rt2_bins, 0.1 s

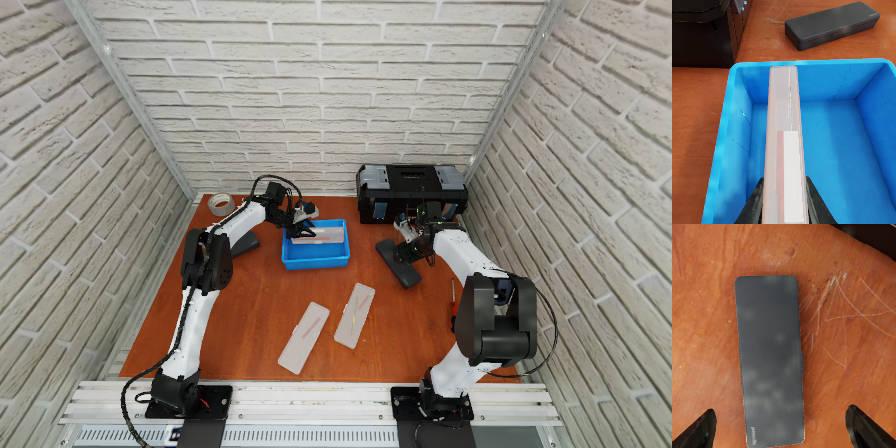R 396 -295 99, 37 10 -93, 43 -90 8, 86. L 503 24 73, 3 -81 -59, -100 -5 2, 26. Camera -48 -57 800, 63 0 -78, 0 -100 1

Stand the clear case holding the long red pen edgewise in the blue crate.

0 129 127 127 129 129 127 18 128 128 128 128 128 128 255
